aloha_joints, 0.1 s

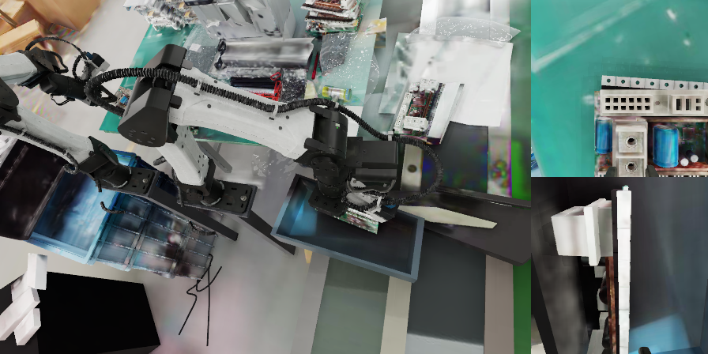R joints -83 106 68 -55 6 19, 17 -467 37, -12 3 -99, -97 21 12, 15. L joints 43 84 48 -42 22 59, 242 295 67, 39 -14 -91, -31 -95 1, 15. Camera -169 -576 668, 31 39 -87, 26 -91 -32
[0.752, 1.466, 0.837, -0.738, 0.379, 1.028, 0.16, -1.452, 1.848, 1.188, -0.954, 0.111, 0.327, 0.16]

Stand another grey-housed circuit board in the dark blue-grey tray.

[0.752, 1.466, 0.837, -0.738, 0.379, 1.028, 0.00, -1.448, 1.846, 1.185, -0.948, 0.116, 0.330, 0.23]
